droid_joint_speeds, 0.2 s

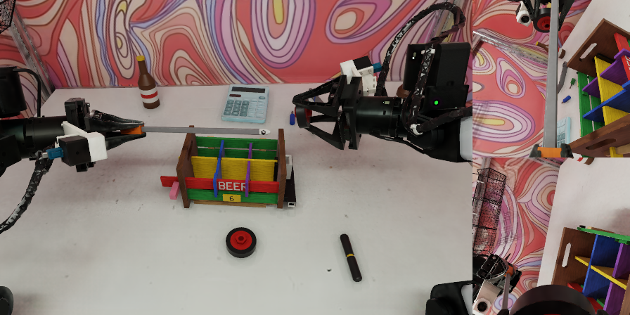R joints 5 69 34 12 -55 53, 303 -137 199, 44 87 -22, 18 -33 -93, 54. L joints -3 65 29 13 67 87, 261 134 202, 30 -94 -14, -42 0 -91, 14. Camera -127 -34 495, 74 2 -68, 0 -100 -3

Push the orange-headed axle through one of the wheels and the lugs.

[-0.08, -0.38, -0.42, 0.34, -0.34, 0.05, 0.86, 0.00, 0.00, 0.00, 0.00, 0.00, 0.00, 1.00]
